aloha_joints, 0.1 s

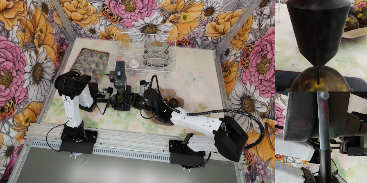R joints 59 75 39 15 -11 69, 182 62 195, 31 89 -35, 16 -41 -90, 22. L joints -12 118 16 78 67 19, 246 99 47, 17 -97 -16, -98 -18 5, 57. Camera -133 -23 895, 46 3 -89, 10 -99 2
[-0.205, 2.063, 0.288, 1.365, 1.167, 0.331, 0.61, 1.033, 1.310, 0.684, 0.268, -0.194, 1.210, 0.24]

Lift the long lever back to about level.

[-0.205, 2.063, 0.288, 1.365, 1.167, 0.331, 0.58, 1.035, 1.271, 0.706, 0.281, -0.198, 1.209, 0.23]
